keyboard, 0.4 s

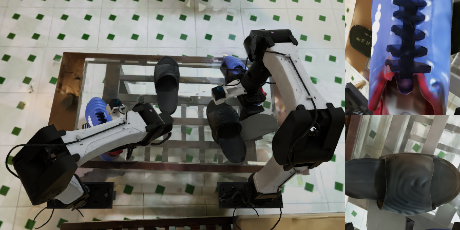R 209 710 274, -21 93 -29, -31 22 93, 94. L -185 758 175, -62 77 12, 76 56 34, 93. Camera 850, 1 95 32, 100 -1 0

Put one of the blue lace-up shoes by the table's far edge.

L> a14 f19 w4
